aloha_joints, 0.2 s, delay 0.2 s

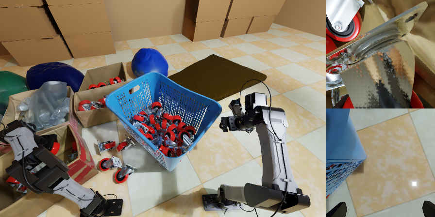R joints -13 78 98 -83 -7 -11, 279 -350 297, 46 2 -89, 1 -100 -2, 92. L joints 51 105 98 -73 7 -46, 254 593 157, 19 5 -98, 97 12 20, 73. Camera -90 13 833, 68 -4 -73, -4 -100 1
[0.896, 1.837, 1.705, -1.274, 0.117, -0.809, 0.80, -0.221, 1.357, 1.712, -1.457, -0.123, -0.194, 1.00]

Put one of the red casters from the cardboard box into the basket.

[0.873, 1.753, 1.716, -1.323, 0.146, -0.822, 0.36, -0.221, 1.357, 1.712, -1.457, -0.123, -0.194, 1.00]
